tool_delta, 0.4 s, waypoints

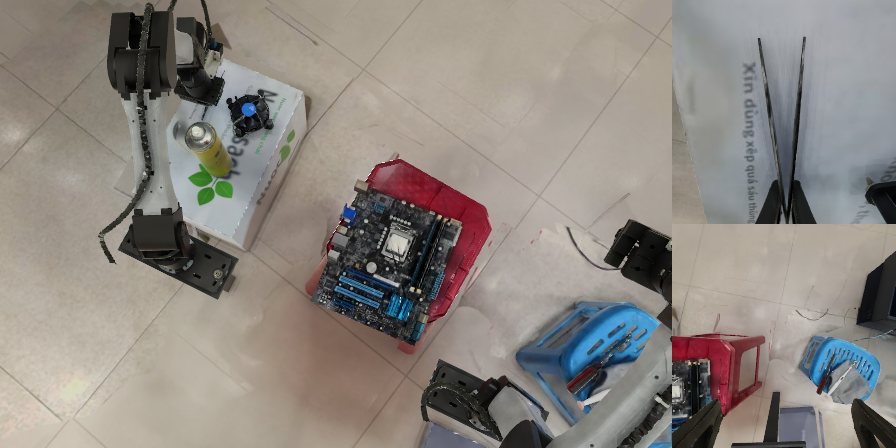R 427 784 126, 23 88 43, 89 -1 -45, 93. L -304 1312 572, 1 100 2, 95 -1 -30, 10. Camera 1552, 0 98 20, 100 0 0

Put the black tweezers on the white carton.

L513501504500504501516
